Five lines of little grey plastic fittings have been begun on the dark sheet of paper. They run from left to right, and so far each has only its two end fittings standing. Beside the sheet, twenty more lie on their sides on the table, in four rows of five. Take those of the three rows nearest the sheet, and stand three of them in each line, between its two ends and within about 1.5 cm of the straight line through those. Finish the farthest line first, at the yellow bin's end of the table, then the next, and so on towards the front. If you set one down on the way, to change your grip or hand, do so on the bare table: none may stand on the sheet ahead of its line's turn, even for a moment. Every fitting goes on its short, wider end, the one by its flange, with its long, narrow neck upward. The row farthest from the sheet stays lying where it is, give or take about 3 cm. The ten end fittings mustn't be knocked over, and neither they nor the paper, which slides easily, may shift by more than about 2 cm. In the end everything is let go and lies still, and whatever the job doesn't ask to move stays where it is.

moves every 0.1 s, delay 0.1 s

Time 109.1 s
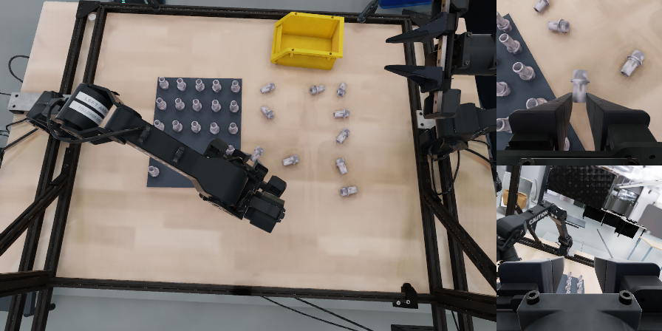C574 R554603323401508506503466594035 L505680305528574561585511448015

hold
hold
hold
hold
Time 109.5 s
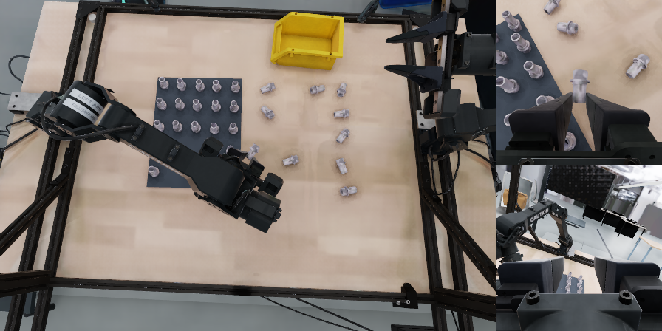C574 R554603323401508506503466594035 L504679305527574562586511450015

hold
L496498501495495496490
L492496501490490492490
L488493502487487490490
L486491503487487490490
L484490503487487491490
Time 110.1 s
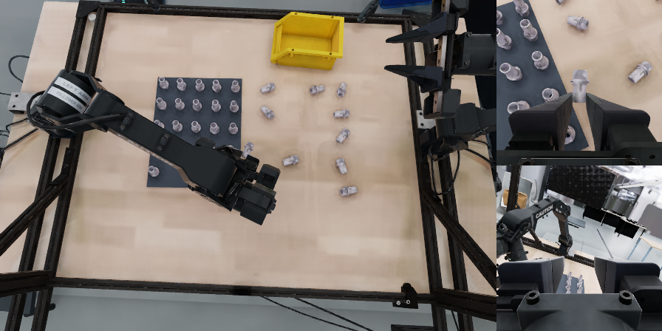C574 R554603323401508506503466594035 L500677306527579555592496461015

L482490503487487491490
L482489502487487490490
L483490502487487490490
L486491502487487490490
